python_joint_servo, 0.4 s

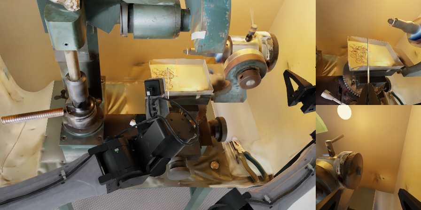R joints -62 78 87 -13 -75 -3, 292 -435 480, 98 22 0, 22 -98 -2, 91. L joints -70 88 90 -26 -49 -40, 270 -123 384, 92 -30 -26, -20 -92 33, 2. Camera -122 -8 907, 59 -14 -79, -9 -99 11
right.servo_j([-1.090, 1.356, 1.521, -0.219, -1.306, -0.052])
right.gripper.move(0.091)
left.servo_j([-1.217, 1.532, 1.573, -0.457, -0.852, -0.690])
left.gripper.move(0.002)

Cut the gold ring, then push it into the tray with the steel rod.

right.gripper.move(0.092)
left.servo_j([-1.186, 1.664, 1.732, -0.388, -0.800, -0.644])
left.gripper.move(0.000)
